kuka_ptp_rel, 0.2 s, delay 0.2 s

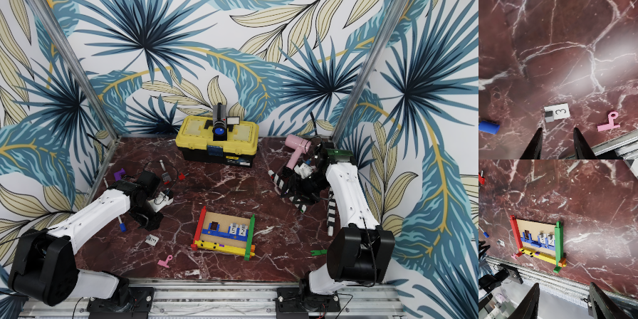R joints -5 88 82 -83 -29 5, 273 -245 204, 4 49 -87, -16 -86 -49, 47. L joints -17 81 54 -60 0 17, 227 235 86, 3 -1 -100, -57 -82 0, 30. Camera -109 -63 898, 62 -1 -79, 0 -100 2

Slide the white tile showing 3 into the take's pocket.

R: GRIP(47.9)
L: PTP_REL {A1 0.94, A2 0.07, A3 -2.68, A4 2.55, A5 -0.01, A6 -0.11}
L: GRIP(29.4)
